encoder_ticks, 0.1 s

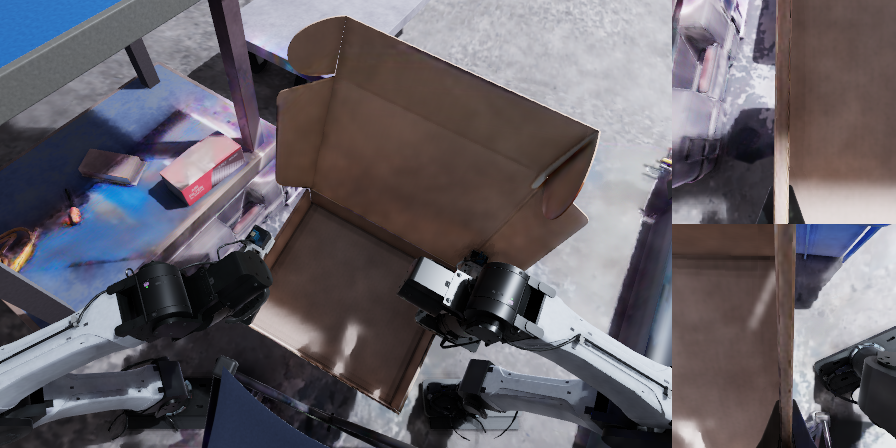R joints 60 61 73 -96 12 88, 103 -203 222, 24 -1 -97, -47 -87 -11, 5. L joints -64 62 69 -70 -23 -28, 165 129 232, 53 -18 -82, -47 -87 -11, 6. Camera -92 -16 884, 51 -1 -86, 0 -100 1
2730,2740,2882,956,2189,3054,5,1321,2759,2831,1247,1783,1728,6

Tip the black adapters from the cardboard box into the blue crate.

2734,2767,2804,1115,2116,3045,0,1373,2699,2737,1330,1871,1787,0
